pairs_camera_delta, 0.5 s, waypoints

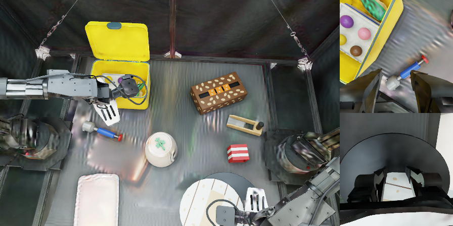R 231 311 686, -4 37 93, -11 92 -37, 33. L -208 -12 783, -2 19 98, 46 87 -16, 44. Camera 871, 0 -37 -93

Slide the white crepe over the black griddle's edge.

R: position x=-5 y=-3 z=+3 rotation rx=+0.3 ry=+0.2 rz=+0.5 grip=+1 | L: position x=-17 y=+48 z=+22 rotation rx=-4.7 ry=-2.6 rz=+23.4 grip=+1
